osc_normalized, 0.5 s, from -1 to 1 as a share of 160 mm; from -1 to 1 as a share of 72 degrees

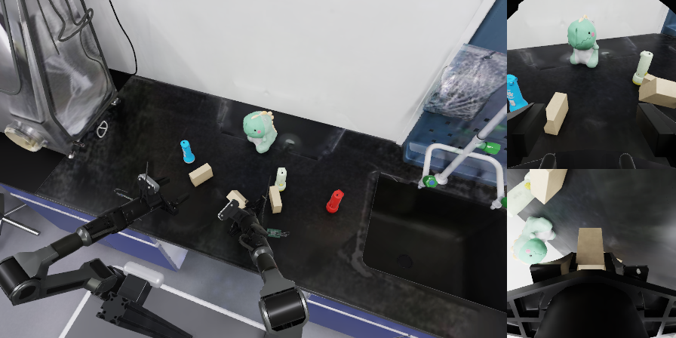R 370 -38 142, 64 42 -64, -76 44 -47, 29. L 319 183 230, 86 -34 -39, -35 -94 5, 85. Camera -68 -240 1154, 50 19 -84, 35 -94 0

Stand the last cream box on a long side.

[0.232, 0.316, -0.177, 0.172, 0.234, -0.534, 0.58, -0.021, 0.765, 0.046, 0.033, 0.154, 0.291, -1.00]
